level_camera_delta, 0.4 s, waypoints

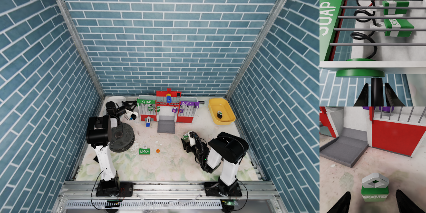R 198 858 430, -33 35 87, 93 -1 36, 68. L -171 731 642, 79 2 61, 0 100 -4, 25. Camera 893, 1 77 64, 100 -1 0

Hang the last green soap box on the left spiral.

R499497504501500501440 L500500500500500500499
